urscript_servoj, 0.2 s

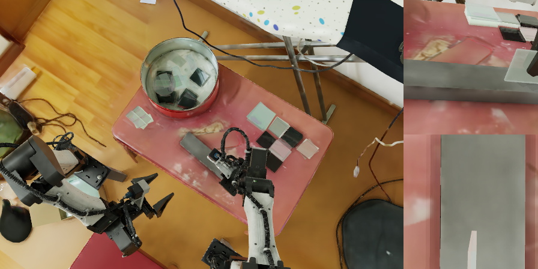R joints 26 87 47 -35 -25 -53, 234 -120 53, 3 48 -88, 99 -13 -4, 7. L joints -106 97 37 -12 -80 -85, 90 17 98, 93 -32 -17, -28 -93 22, 78. Camera 112 -111 1038, 18 12 -98, 54 -84 0
servoj([0.4488, 1.5249, 0.8269, -0.6104, -0.4300, -0.9265]) # right
rq_move(235) # right
servoj([-1.8413, 1.6931, 0.6404, -0.2070, -1.3899, -1.4865]) # left
rq_move(44) # left

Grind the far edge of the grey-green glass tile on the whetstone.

servoj([0.5610, 1.5933, 0.9986, -0.8178, -0.1924, -0.8503]) # right
rq_move(237) # right
